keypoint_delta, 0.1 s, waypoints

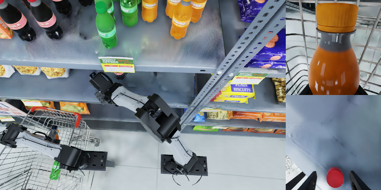R -193 880 365, -33 87 38, 75 0 66, 54. L -599 1274 161, -27 96 11, 96 28 -9, 53. Camera 910, 0 93 37, 100 0 0

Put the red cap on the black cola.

R502509497507505496507504496 L498501502485497501510503499
